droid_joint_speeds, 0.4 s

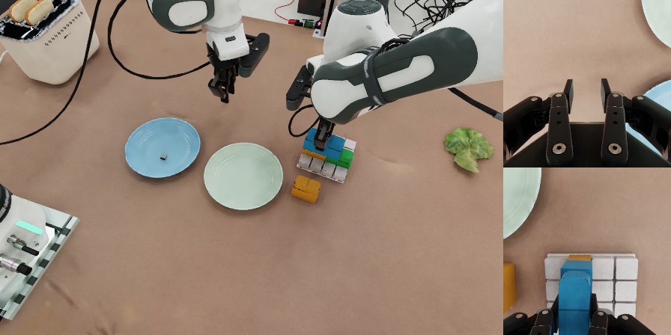R joints 43 28 3 -112 -4 139 -36, 432 -88 75, -1 -2 -100, 99 -12 -1, 32. L joints -1 26 -35 -118 22 139 46, 483 184 109, 0 0 -100, -99 11 0, 34. Camera -98 -70 719, 52 17 -84, 31 -95 0

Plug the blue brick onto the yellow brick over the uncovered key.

[0.00, -0.02, 0.00, -0.01, 0.00, 0.00, 0.00, 1.00, 0.00, 0.00, 0.00, 0.00, 0.00, 0.00, 0.00, 0.62]
